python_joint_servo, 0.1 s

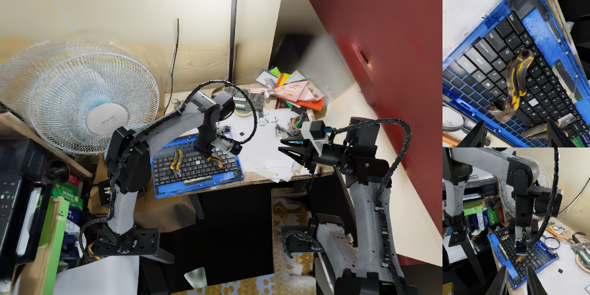R joints -10 48 48 -45 -76 -44, 194 -178 293, 34 93 -17, 94 -34 -1, 22. L joints -44 120 105 -75 1 73, 293 28 95, -1 -1 -100, -89 45 1, 62. Camera -122 -22 888, 47 1 -88, -1 -100 -2
right.servo_j([-0.173, 0.831, 0.839, -0.792, -1.322, -0.766])
right.gripper.move(0.022)
left.servo_j([-0.760, 2.101, 1.834, -1.303, 0.016, 1.281])
left.gripper.move(0.062)

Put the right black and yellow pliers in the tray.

left.servo_j([-0.772, 2.139, 1.825, -1.265, 0.001, 1.259])
